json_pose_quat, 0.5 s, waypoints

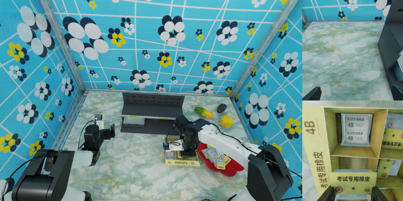R 251 -134 73, 1 2 -100, 100 2 1, 45. L 388 304 82, 92 2 -40, 3 -100 1, 93. Camera -51 45 797, 67 0 -74, 3 -100 3
{"right": {"position": [0.251, -0.134, 0.073], "rotation": [0.002, -0.701, -0.713, -0.009], "gripper": 0.045}, "left": {"position": [0.388, 0.304, 0.082], "rotation": [0.003, -0.837, -0.014, -0.547], "gripper": 0.093}}

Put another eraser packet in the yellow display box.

{"right": {"position": [0.252, -0.133, 0.064], "rotation": [0.003, -0.700, -0.714, -0.012], "gripper": 0.042}, "left": {"position": [0.389, 0.304, 0.082], "rotation": [0.002, -0.837, -0.013, -0.547]}}
